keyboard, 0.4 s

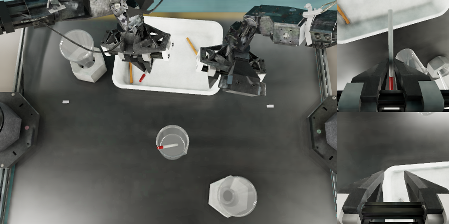R 115 700 257, -21 93 -30, -98 -18 12, 30. L -55 658 289, 23 95 -22, 93 -28 -22, 4. Camera 813, -1 96 26, 100 1 0

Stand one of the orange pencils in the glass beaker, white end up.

R> a12 f11 w51 i21 q19 l8 L> d23 r27 s61 k20 q22 x4
